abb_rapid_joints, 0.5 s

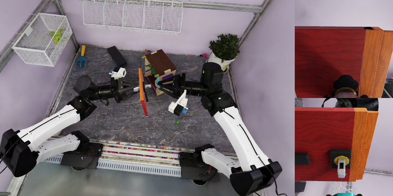R joints 22 60 61 -20 -63 -109, 202 -63 368, 8 99 -14, -3 15 99, 21. L joints -32 54 34 31 47 -98, 192 39 350, 18 -97 14, -2 14 99, 28. Camera -160 -30 888, 50 3 -87, 10 -100 2
T_ROB_R: MoveAbsJ [22.4,59.5,60.9,-20.3,-63.0,-109.0], vmax, fine, tool0;
T_ROB_R: g_MoveTo 21.5;
T_ROB_L: MoveAbsJ [-31.8,54.0,34.5,30.6,46.8,-98.0], vmax, fine, tool0;
T_ROB_L: g_MoveTo 27.8;

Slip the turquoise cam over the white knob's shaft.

T_ROB_R: MoveAbsJ [27.1,60.0,58.7,-14.6,-57.1,-105.0], vmax, fine, tool0;
T_ROB_R: g_MoveTo 0.0;
T_ROB_L: g_MoveTo 0.0;
